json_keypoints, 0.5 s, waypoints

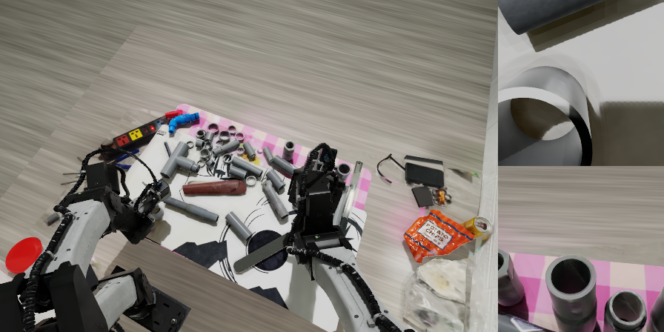R 420 -10 142, 86 16 -49, 19 -98 0, 65. L 158 322 30, 24 -8 -97, -27 -96 1, 21. Camera 57 -16 813, 41 21 -89, 45 -89 0
{"right": {"points": [317.1, -29.3, 200.6, 412.1, 31.9, 142.0, 427.8, -51.2, 141.8]}, "left": {"points": [128.7, 331.7, 146.0, 152.2, 302.3, 30.2, 163.4, 342.1, 29.7]}}

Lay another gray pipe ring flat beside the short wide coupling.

{"right": {"points": [317.1, -29.3, 200.6, 412.1, 31.7, 142.0, 427.7, -51.1, 141.8]}, "left": {"points": [127.0, 327.8, 143.9, 157.2, 307.2, 29.2, 163.0, 326.9, 29.0]}}
